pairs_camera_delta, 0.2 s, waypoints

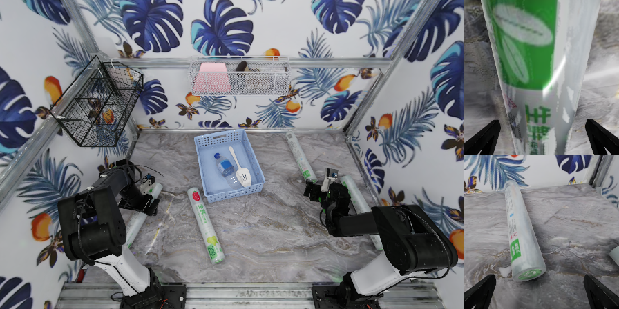R 366 120 866, 10 -45 89, 99 13 -5, 94. L -353 222 826, 1 64 77, 97 19 -18, 93. Camera 808, 0 -63 -78

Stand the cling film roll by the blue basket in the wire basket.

R: position x=+0 y=+0 z=+0 grip=+1 | L: position x=-2 y=-2 z=+3 rotation rx=+1.0 ry=+0.0 rz=+0.6 grip=+1
